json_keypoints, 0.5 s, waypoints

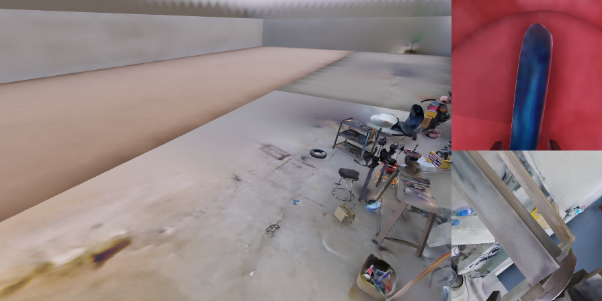R 89 -89 712, 79 28 -54, 11 80 58, 46. L 11 567 247, -6 29 -96, 98 20 0, 31. Camera 933 -3725 2513, -70 52 -49, 59 80 0
{"right": {"points": [-6.2, -122.5, 777.1, 85.0, -115.1, 692.7, 92.5, -62.0, 731.3]}, "left": {"points": [18.8, 532.0, 361.6, 35.9, 571.7, 246.8, -13.9, 561.3, 247.0]}}

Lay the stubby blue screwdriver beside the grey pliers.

{"right": {"points": [-79.0, -97.9, 719.1, 22.1, -55.2, 660.6, 5.5, -8.0, 703.4]}, "left": {"points": [17.4, 532.9, 358.4, 32.1, 572.9, 243.4, -17.0, 562.4, 244.4]}}
